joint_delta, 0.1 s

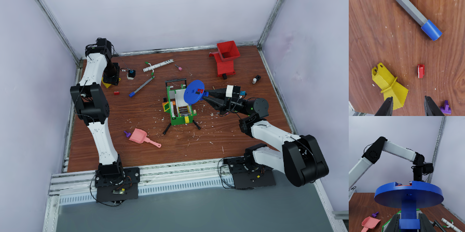R joints 15 60 16 71 -55 12, 213 -104 291, 29 93 24, 93 -34 17, 19. L joints 0 124 113 -68 -1 96, 466 305 115, 21 0 -98, -97 12 -21, 34. Camera -199 45 936, 46 -2 -89, -9 -100 -2

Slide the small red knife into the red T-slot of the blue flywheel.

R500500500500500500481 L480579579413401450499
